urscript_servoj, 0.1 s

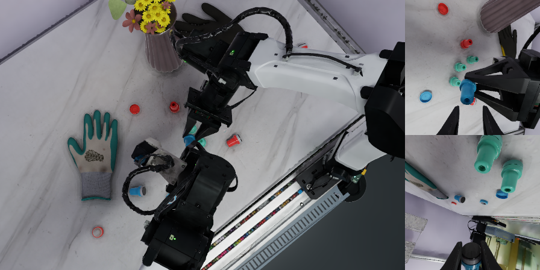R joints 23 100 67 -48 -48 77, 260 -58 122, -18 72 -66, -81 -49 -31, 24. L joints -64 90 65 -29 -19 -82, 223 -36 161, 55 -37 -75, 23 -79 56, 30. Camera 151 -5 773, 14 -11 -98, -61 -79 0
servoj([0.3963, 1.7474, 1.1725, -0.8395, -0.8338, 1.3460]) # right
rq_move(192) # right
servoj([-1.1139, 1.5698, 1.1311, -0.4996, -0.3337, -1.4301]) # left
rq_move(177) # left

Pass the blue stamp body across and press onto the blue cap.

rq_move(222) # right
servoj([-1.0677, 1.5771, 1.1229, -0.4801, -0.2793, -1.4011]) # left
rq_move(173) # left
